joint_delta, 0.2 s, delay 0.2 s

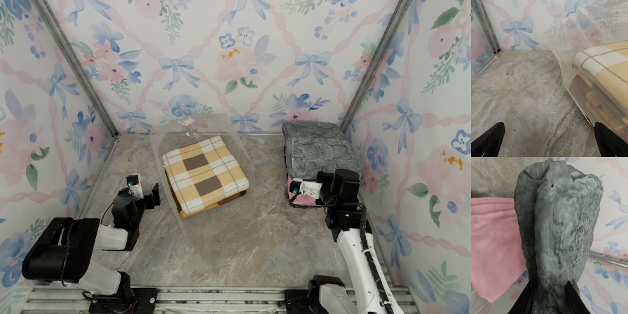R joints -6 55 41 -16 -3 -91, 332 -331 219, 87 -4 -49, 49 -3 87, 29. L joints -1 88 14 59 -6 1, 369 311 95, 96 8 -28, 7 -100 -2, 91. Camera -116 -47 881, 63 0 -78, 1 -100 0

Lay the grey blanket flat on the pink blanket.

R444556457525446459471 L500500500500500500501
